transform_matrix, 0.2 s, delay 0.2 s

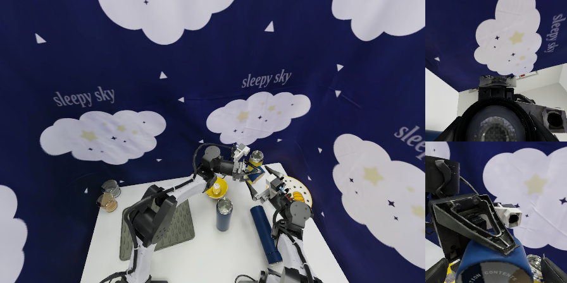R 324 -209 285, 82 55 17, 51 -83 25, 91. L 333 -206 284, -26 -96 4, -26 11 96, 65. Camera -59 -38 865, 70 0 -72, 0 -100 0
right matrix: -0.277 0.506 0.817 0.324 0.118 -0.826 0.551 -0.209 0.954 0.249 0.169 0.285; gripper: 0.091
left matrix: 0.929 -0.265 -0.260 0.333 -0.239 0.110 -0.965 -0.206 0.284 0.958 0.039 0.284; gripper: 0.065

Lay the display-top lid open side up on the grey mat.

right matrix: -0.281 0.490 0.825 0.290 0.130 -0.833 0.539 -0.230 0.951 0.259 0.171 0.280; gripper: 0.092
left matrix: 0.923 -0.310 -0.228 0.335 -0.212 0.084 -0.974 -0.192 0.321 0.947 0.011 0.271; gripper: 0.024
